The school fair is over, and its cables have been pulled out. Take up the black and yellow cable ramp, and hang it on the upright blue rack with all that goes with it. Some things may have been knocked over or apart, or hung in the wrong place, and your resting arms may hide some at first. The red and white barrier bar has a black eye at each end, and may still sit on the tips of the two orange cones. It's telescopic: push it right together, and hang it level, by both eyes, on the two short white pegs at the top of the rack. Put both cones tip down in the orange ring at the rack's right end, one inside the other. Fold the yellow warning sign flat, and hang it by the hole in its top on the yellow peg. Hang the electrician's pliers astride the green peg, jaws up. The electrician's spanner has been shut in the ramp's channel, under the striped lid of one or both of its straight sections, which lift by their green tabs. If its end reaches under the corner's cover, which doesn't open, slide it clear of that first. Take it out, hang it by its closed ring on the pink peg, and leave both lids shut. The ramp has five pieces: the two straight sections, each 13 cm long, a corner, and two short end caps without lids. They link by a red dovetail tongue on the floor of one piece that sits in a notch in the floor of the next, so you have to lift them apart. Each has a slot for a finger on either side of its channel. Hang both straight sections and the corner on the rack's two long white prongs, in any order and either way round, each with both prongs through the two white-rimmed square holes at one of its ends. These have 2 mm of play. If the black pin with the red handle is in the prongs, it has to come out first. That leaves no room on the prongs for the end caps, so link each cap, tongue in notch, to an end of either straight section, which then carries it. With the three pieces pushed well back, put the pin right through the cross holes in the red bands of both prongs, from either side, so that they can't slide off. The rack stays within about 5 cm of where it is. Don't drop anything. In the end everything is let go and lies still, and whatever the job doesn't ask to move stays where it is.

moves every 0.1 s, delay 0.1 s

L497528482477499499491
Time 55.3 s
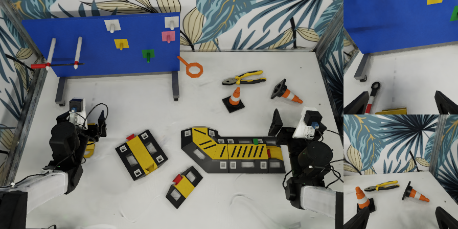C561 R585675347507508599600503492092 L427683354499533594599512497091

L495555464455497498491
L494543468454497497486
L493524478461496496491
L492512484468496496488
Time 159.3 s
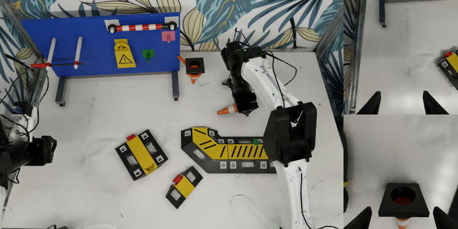C561 R557702371524597506518501402085 L409663319501582557600500498058

R501499499
R501499499
R501499498
R501499499
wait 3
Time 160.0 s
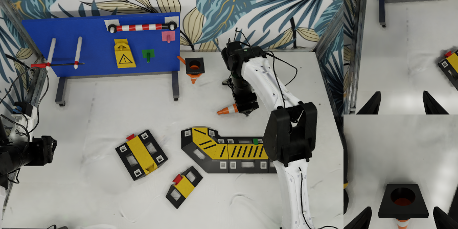C561 R557702371525597506518501402085 L409663319501582557600500498058

hold
hold
R500505503502500501500
R501509507503500501500
R500509507503500501500
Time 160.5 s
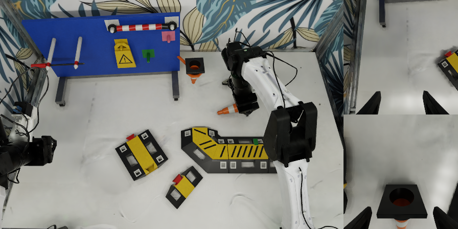C561 R557703370525597505518500402085 L409663319501582557600500498058

R501511509504500501500
R501512508
R502513506
R502510506502499501500
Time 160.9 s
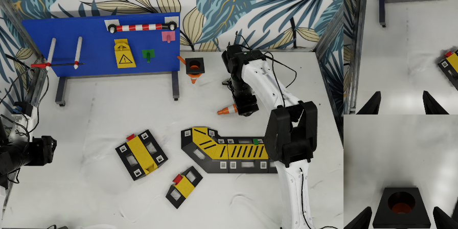C561 R558706371525597506517501402085 L409663319501582557600500498058

R502510504501500500500
R503509503
R503510502500499500500
R502509501
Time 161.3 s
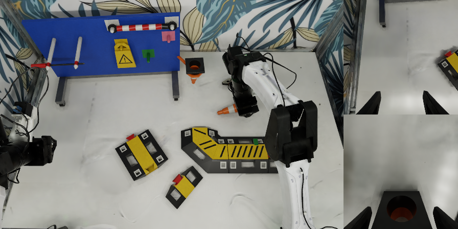C561 R559708370525597505517501401085 L409663319501582557600500498058

R501506503
R500505504501499501492
R500504504501499501492
R500504504501499501484
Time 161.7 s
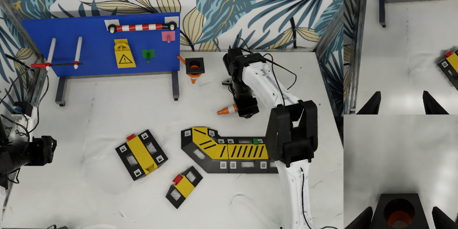C561 R559708370525597505517501401078 L409663319501582557600500498058

R499504503500499501484
R499504503500499500484
R499504502500499500486
R499504501500499500489
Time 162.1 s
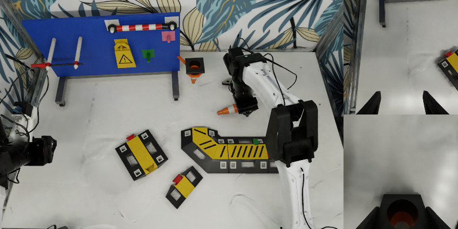C561 R559708371525597506517501401062 L409663319501582557600500498058

R499504501500499500492
R499503501500500500492
R499503500
R499503499
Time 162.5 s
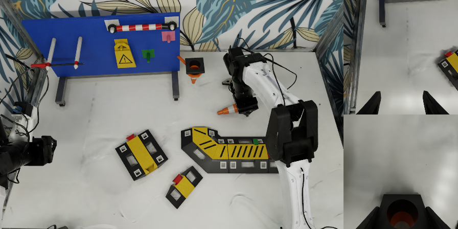C561 R559708371525597506518501402062 L409663319501582557600500498058

R499503500
R500503500
R499503499
R500503499
R500503499
R500503499
R500503499
R500503499
R500503499
R500503499
R500503499
R503494488494500499490
R506486478489500498490
R500468499499495499490
R493450522509489500490
R482436536522479500490
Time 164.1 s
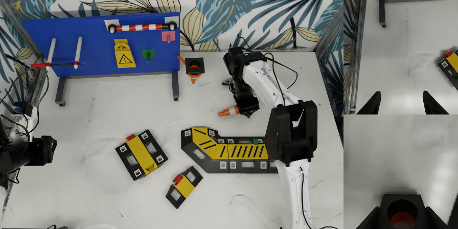C561 R559704371525597505520500402062 L409663319501582557600500498058

R476429538529470498490
R469430522529463493490
R464421518533460491490
R462414520538460489490
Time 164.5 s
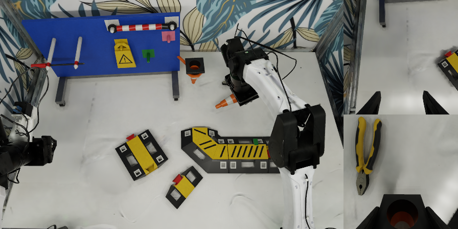C561 R552692375523593530549516414062 L409663319501582557600500498058

R463412521540461487490
R464412522542464485490
R464410521544466483490
R463406519546469482490
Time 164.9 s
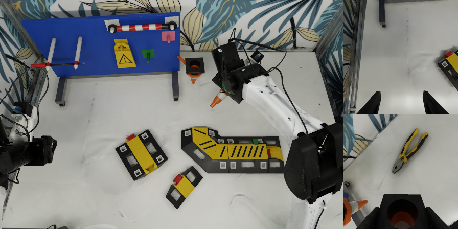C561 R541677376515577562580528446062 L409663319501582557600500498058

R462400516548471481490
R462393514551475481490
R463389510553478481490
R464393505551483482490
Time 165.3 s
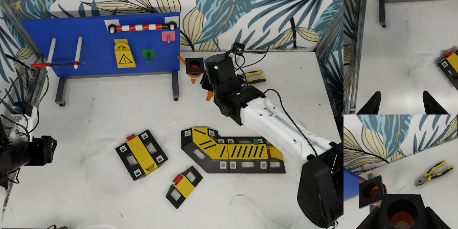C561 R529663378505549587596521483062 L409663319501582557600500498058

R466398500549487483490
R468409497544490487490
R470419496539492491490
R478438505530494495490
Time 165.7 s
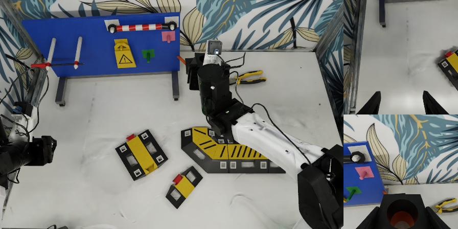C561 R518648378496518598600504504062 L409663319501582557600500498058

R483458513522496498490
R489475521515497500490
R492477525512497502490
R495470526512497505490
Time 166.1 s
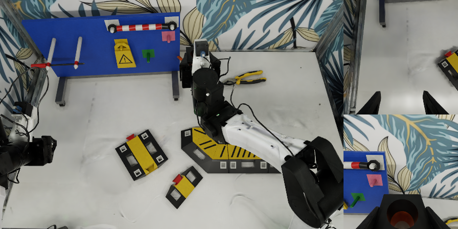C561 R513651383495511599600496506062 L409663319501582557600500498058

R498465527513498506490
R498466526512498506490
R497469525511498505490
R497471517510497505490
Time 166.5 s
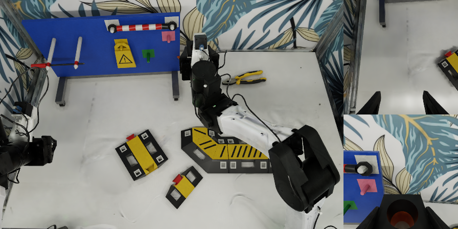C561 R514652392496508600600497504062 L409663319501582557600500498058

R497470509509497504490
R496470503509497504490
R495468501509497504490
R495468501509497504490
